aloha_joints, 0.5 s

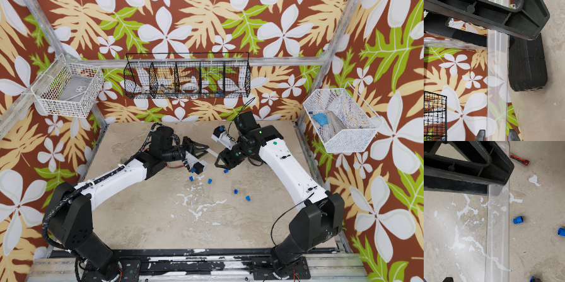R joints 22 90 91 -64 -26 -18, 316 -102 236, 21 55 -81, 73 -63 -24, 53. L joints -32 95 71 3 32 93, 366 -40 242, 37 -87 -32, -27 23 -93, 13. Camera -124 -64 874, 65 0 -76, -2 -100 -1
[-0.565, 1.662, 1.231, 0.048, 0.557, 1.631, 0.14, 0.377, 1.568, 1.585, -1.119, -0.446, -0.306, 0.57]

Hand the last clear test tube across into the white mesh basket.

[-0.564, 1.661, 1.231, 0.046, 0.561, 1.631, 0.00, 0.376, 1.568, 1.585, -1.118, -0.437, -0.305, 0.00]
